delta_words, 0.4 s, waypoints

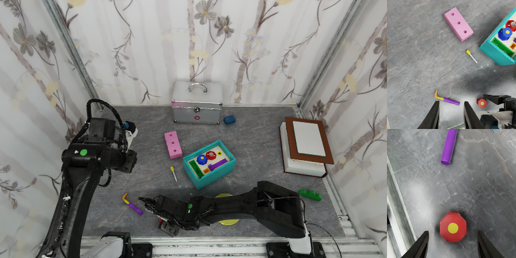R -102 849 243, -45 87 19, 37 -1 93, 61. L -212 618 368, 17 86 49, 95 -1 -32, 31. Camera 881, 0 78 63, 100 0 0

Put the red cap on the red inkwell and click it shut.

R left 6 down 6 away 2 tipaway 0 open 1 L right 0 tipaway 0 close 1
